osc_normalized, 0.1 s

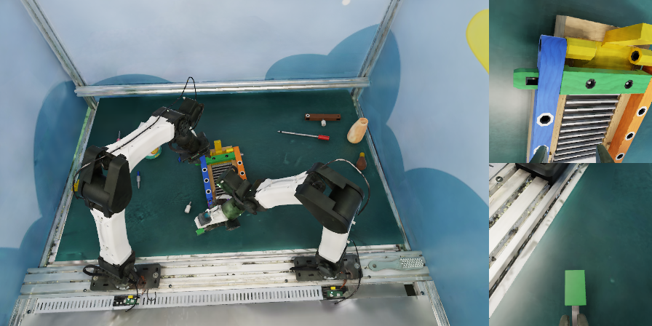R 135 56 53, -25 71 -66, 89 44 13, 4. L 358 73 114, 9 -30 -95, 35 -88 32, 33. Camera -196 -40 946, 54 -3 -84, -5 -100 0

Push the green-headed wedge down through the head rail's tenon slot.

[0.120, -0.073, 0.108, 0.101, -0.107, -0.110, 1.00, 0.011, -0.002, 0.150, -0.193, 0.053, 0.025, 0.24]
